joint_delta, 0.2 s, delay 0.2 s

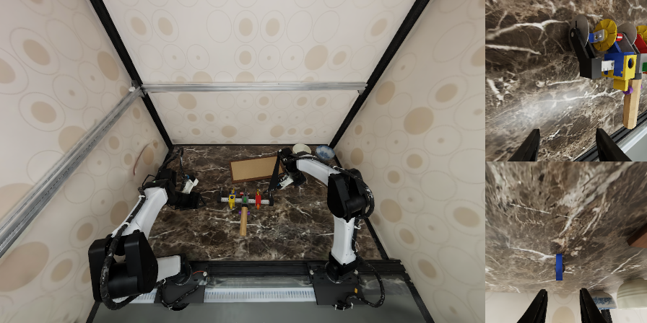R joints 19 121 91 -57 27 -93, 412 -240 64, 19 -40 -89, 93 36 3, 30. L joints 9 78 53 -57 31 12, 252 259 120, 18 -49 -85, -13 -87 47, 56. Camera -55 64 799, 63 -1 -77, -1 -100 0

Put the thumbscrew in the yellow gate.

R497506503487499503499 L500499500500500500499
